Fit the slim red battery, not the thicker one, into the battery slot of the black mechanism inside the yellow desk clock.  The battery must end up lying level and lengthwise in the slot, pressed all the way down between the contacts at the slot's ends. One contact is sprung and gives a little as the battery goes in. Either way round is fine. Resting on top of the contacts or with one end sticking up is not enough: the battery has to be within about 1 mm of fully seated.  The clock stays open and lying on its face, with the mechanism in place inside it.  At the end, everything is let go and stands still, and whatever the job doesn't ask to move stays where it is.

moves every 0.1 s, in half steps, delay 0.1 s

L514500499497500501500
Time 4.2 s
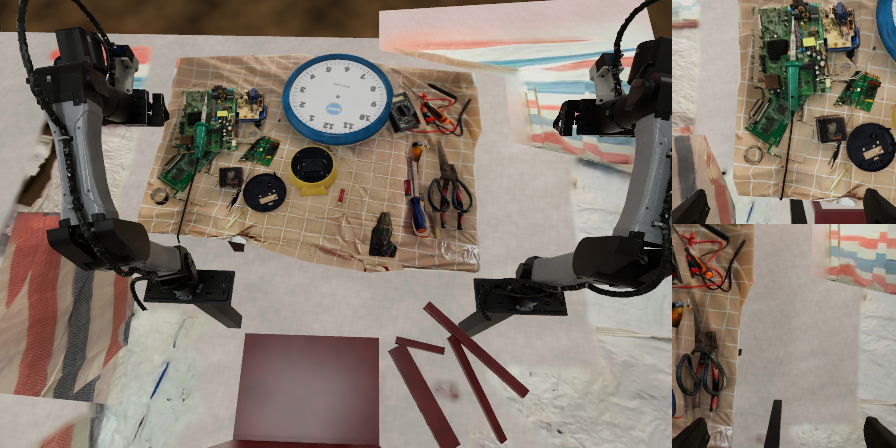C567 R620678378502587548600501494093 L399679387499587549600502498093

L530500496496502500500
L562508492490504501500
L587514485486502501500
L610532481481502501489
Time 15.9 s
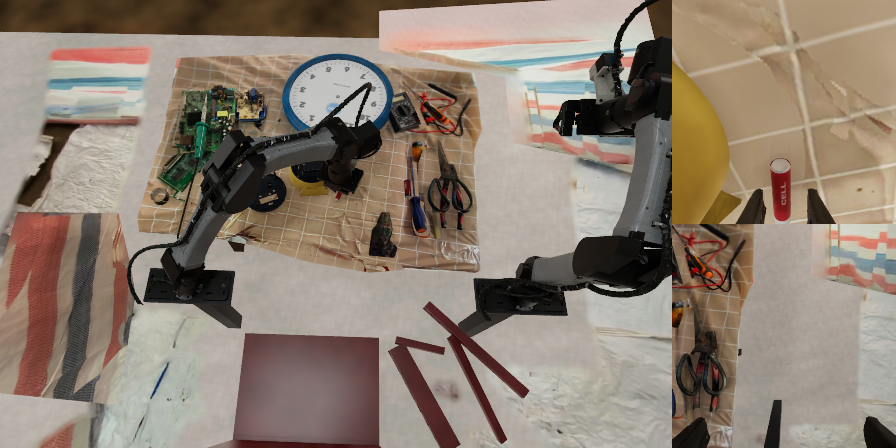C567 R620678378502587548600501494093 L501749377501600505590502457027

L491516492497498505500
L489516491497498505500
L491514492
L494510494
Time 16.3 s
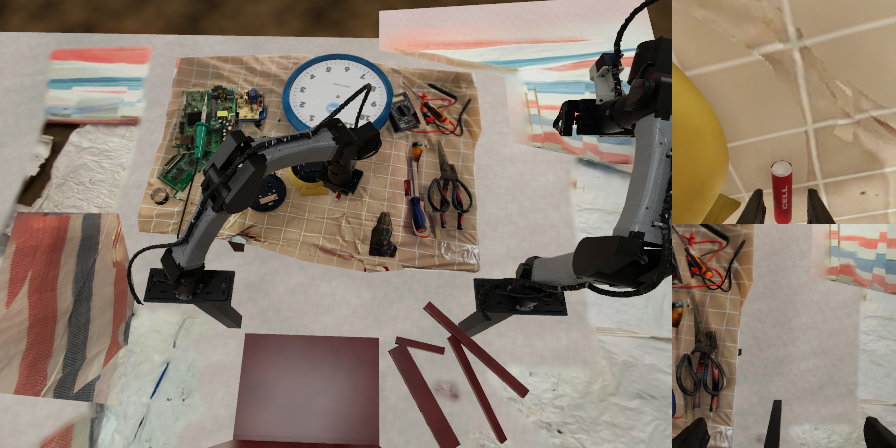C567 R620678378502587548600501494093 L500750376499600504591502458027

L499504497
hold
hold
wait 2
L500498500500500500472
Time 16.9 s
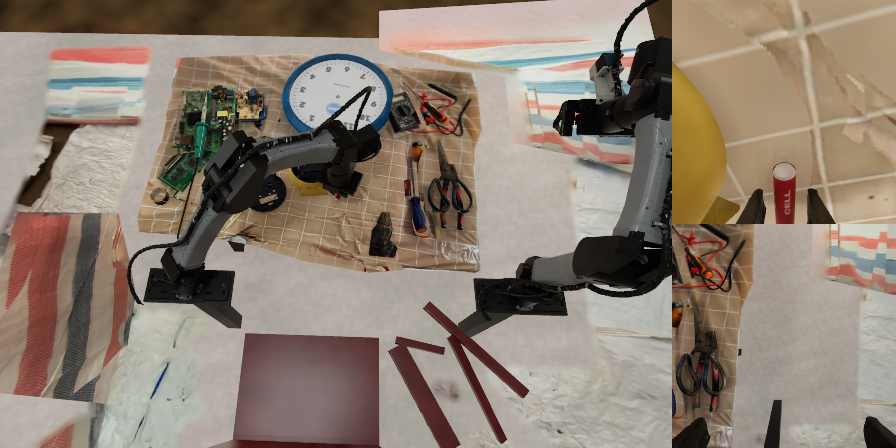C567 R620678378502587548600501494093 L500751376499600504591503458027

L500498500500500500472
L500498500500500500490
L500498500500500500490
L500498500500500500490
L500472500
L500446500
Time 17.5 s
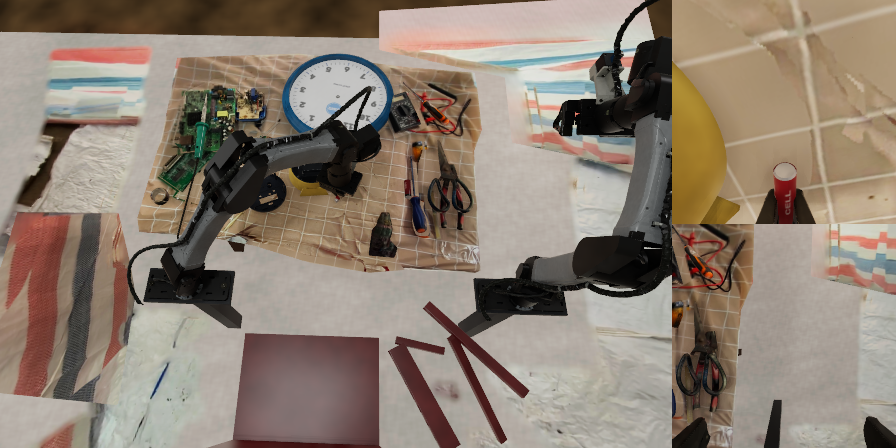C567 R620678378502587548600501494093 L500751376498600503591503458010

L502400501
L501366503
L487362506501518498490
L469376505499536502490
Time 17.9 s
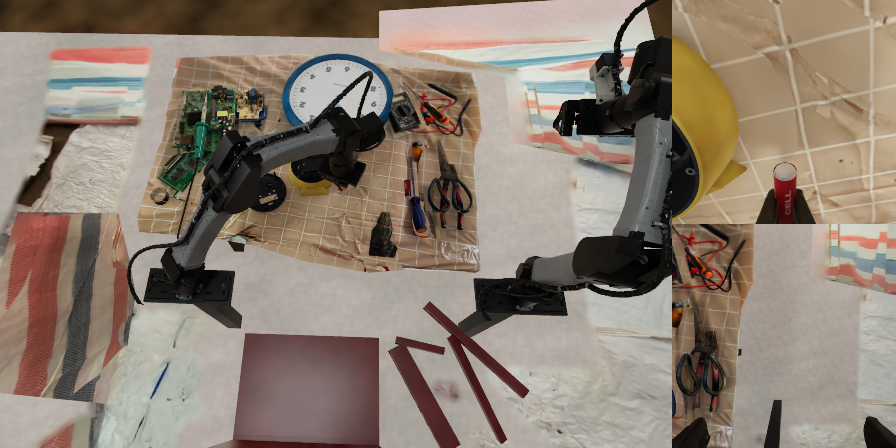C567 R620678378502587548600501494093 L502739377500600505590502457010

L445416512497558505490
L434442522497574505490
L428460537501586503490
L431464543503592499490
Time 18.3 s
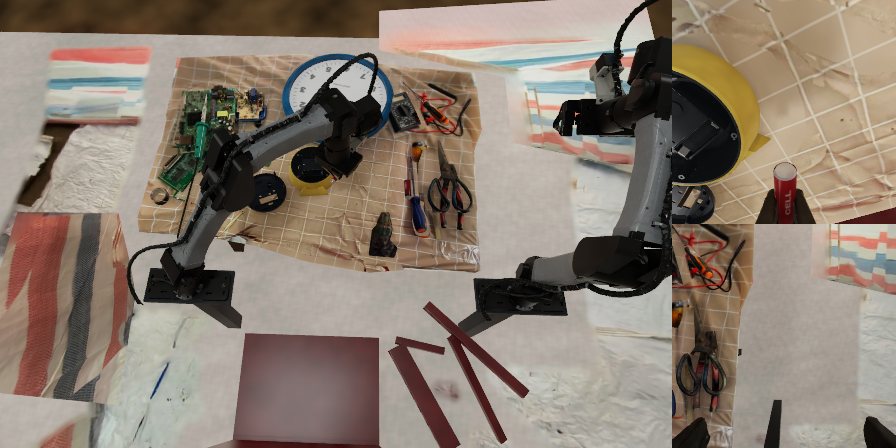C567 R620678378502587548600501494093 L496730380498600502574503433011

L438472540503596495490
L445482542504598493490
L456498537505596491490
L467510537508594491490
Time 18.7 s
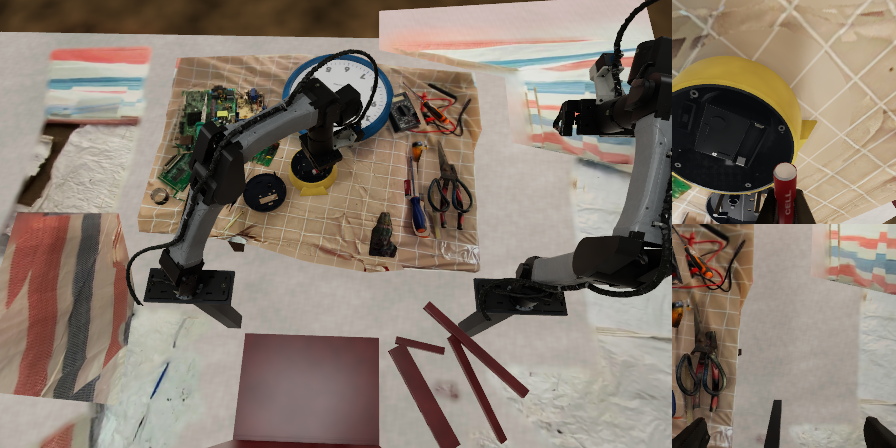C567 R620678378502587548600500494093 L486731385497600499544501410011

L483512529509576489490
L497510526511558488490
L505496524512536486490
L506486522511522488490
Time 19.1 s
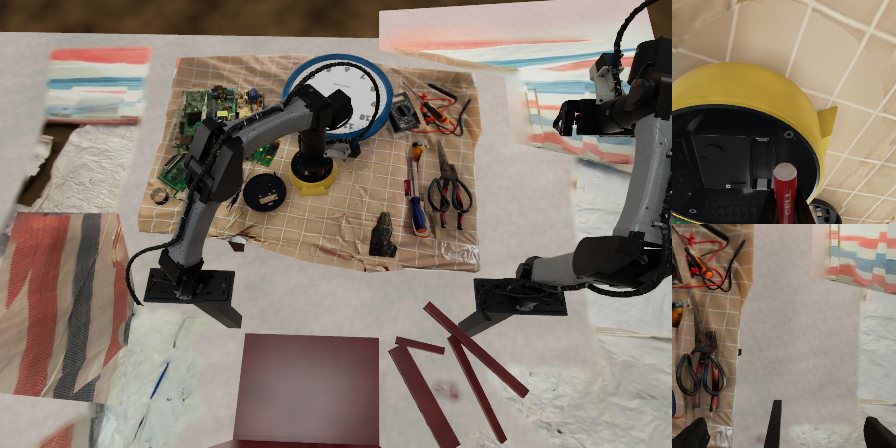C567 R620678378502587548600500494093 L482739387497600498511498401010

L504474521511512488490
L501470519510508490490
L498470515509504492490
L498468515509502492490
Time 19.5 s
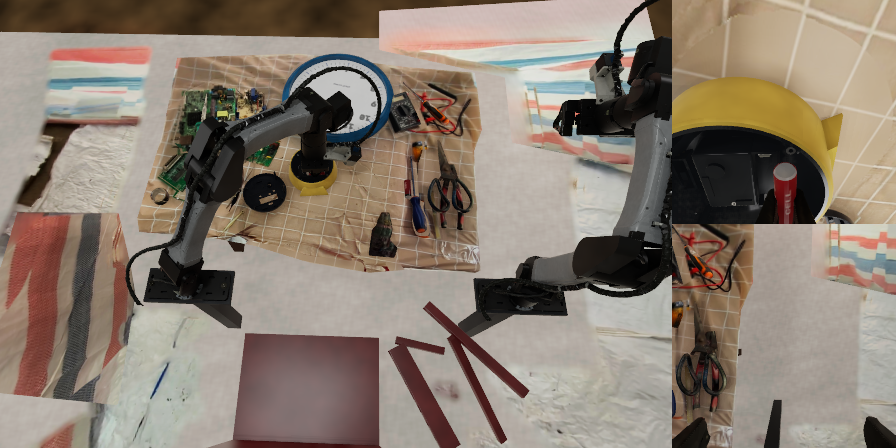C567 R620678378502587548600501494093 L483741388499600499504499400010

L496466514509502492490
L496466514508502493490
L497468512508502493490
L499480509505500496490
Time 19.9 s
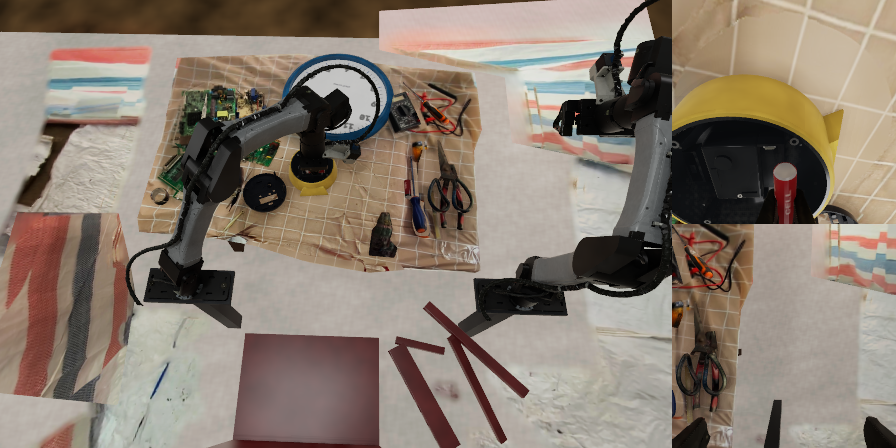C567 R620678378502587548600501494093 L483737389502600502504502400011

L500494504
hold
L502504501
L500504500
L500504500
L500504500
L502504501
L500504500
L500504500
L500504500
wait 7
L496510502
L493514505
L489526507
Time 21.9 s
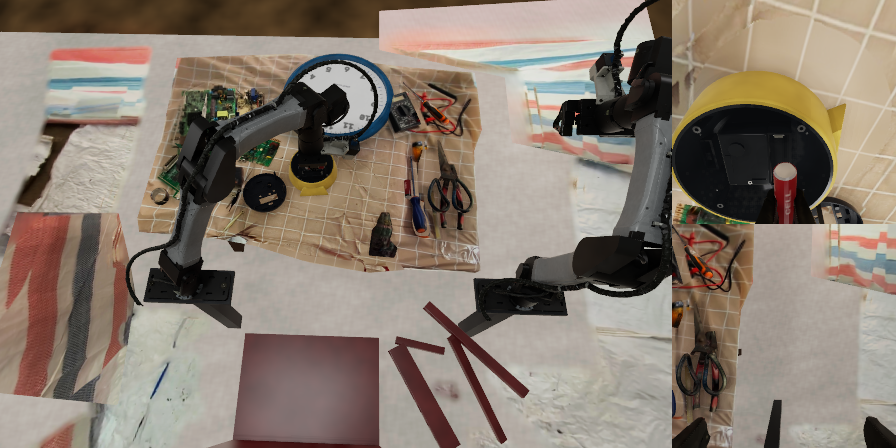C567 R620678378502587548600500494093 L482736390503600503504503400011

L485538505499498502490
L487546499
L492544498
L499536497
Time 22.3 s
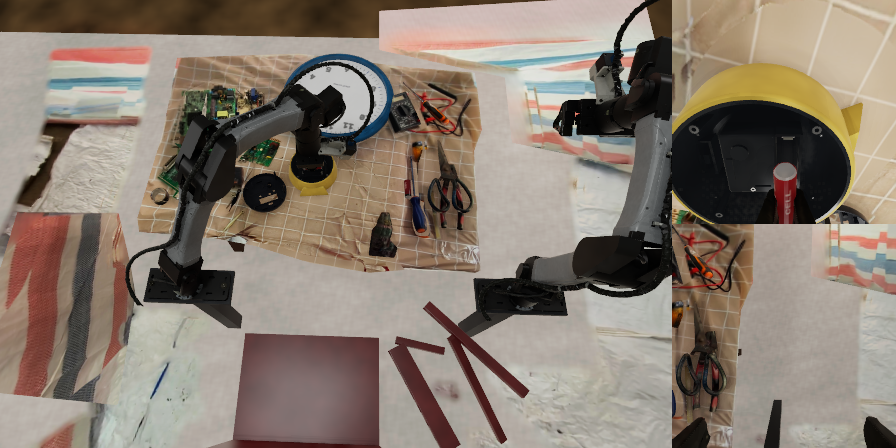C567 R620678378502587548600500494093 L481740391503600503506503400011

L499528497
L498520496
L496516495
L496512495
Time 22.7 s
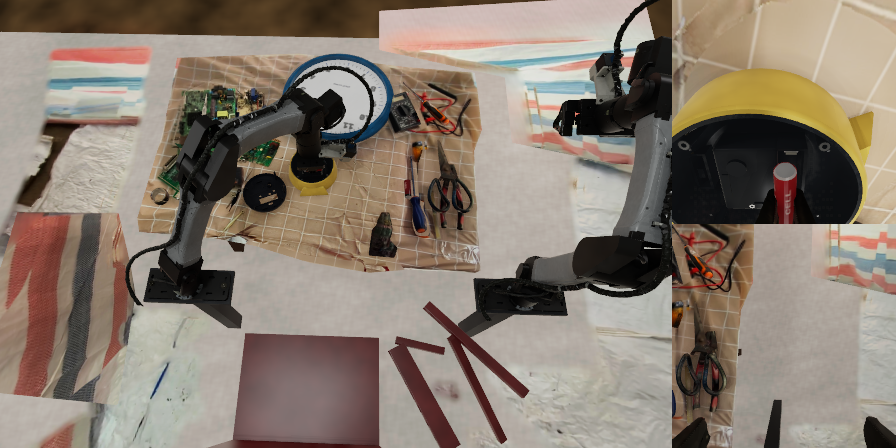C567 R620678378502587548600500494093 L481742392503600504506503400011

L495512493
L497510494
L498508496
hold
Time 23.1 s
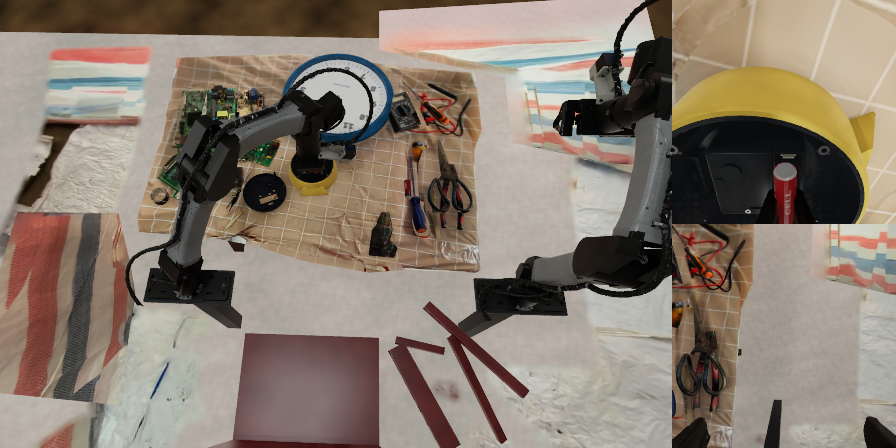C567 R620678378502587548600500494093 L481744391503600503506503400011

hold
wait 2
L501496498500500500514
L501494498500500500507
L501488498
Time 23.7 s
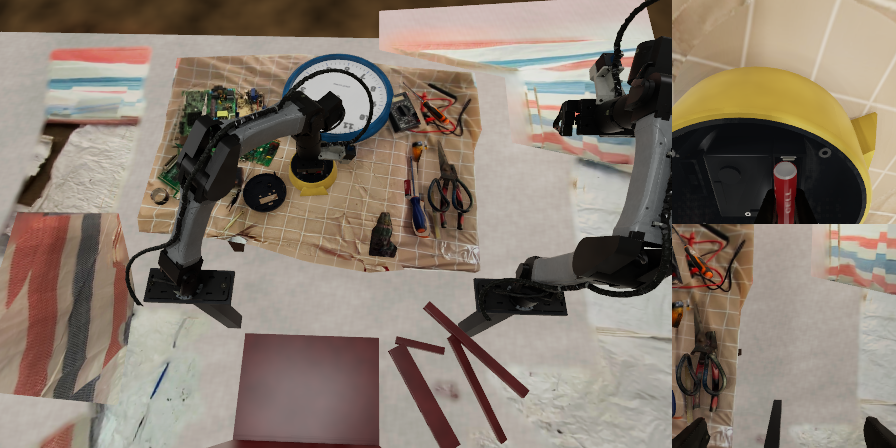C567 R620678378502587548600500494093 L480744391503600503505503400020

L501482498
L501480498
L501474498
L502468501
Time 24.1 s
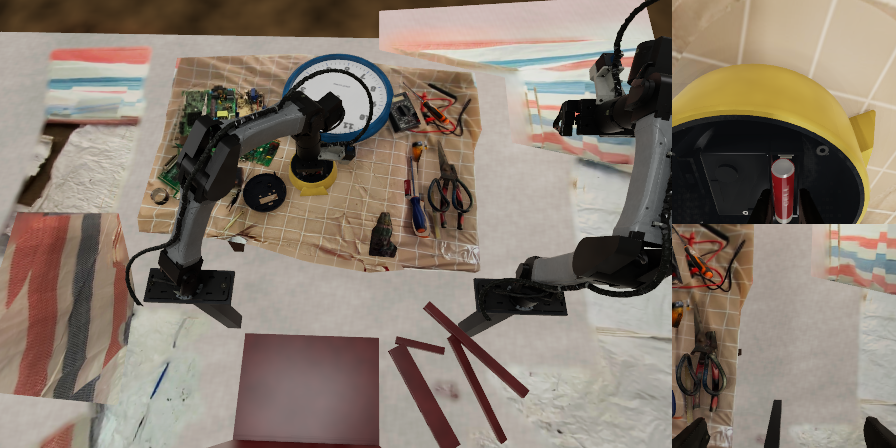C567 R620678378502587548600500494093 L480744391502600502505502400018

L503468502
L503472502
L503478502501500498482
L503480502504500498482
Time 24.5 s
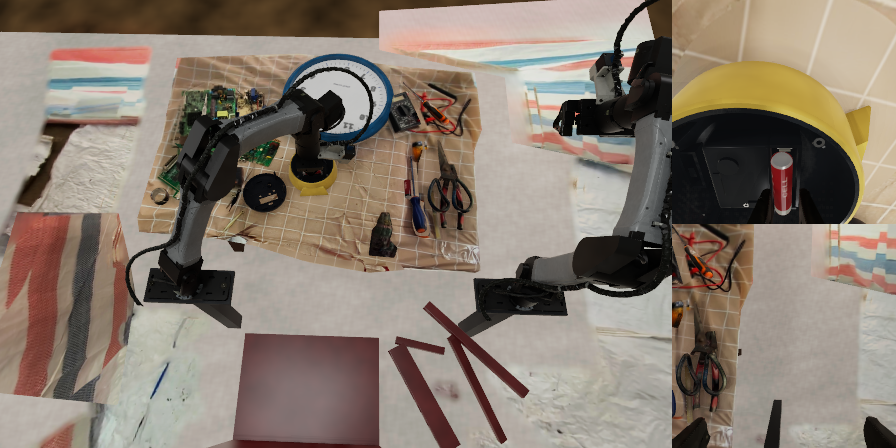C567 R620678378502587548600500494093 L480743391501600502505502400006

L504486500502500497494
L503496499
L503498499
L503504499
L503510499
